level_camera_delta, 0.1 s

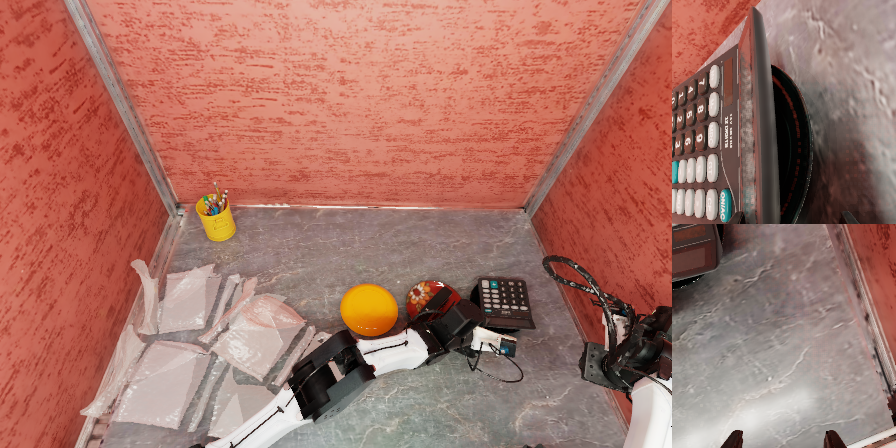R 505 689 239, 21 91 35, 93 -8 -35, 40. L 379 838 385, 79 49 36, -10 68 -73, 44. Camera 870, 1 76 65, 100 -2 0

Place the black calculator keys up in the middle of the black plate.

R500500500500500500501 L482443483502500496499
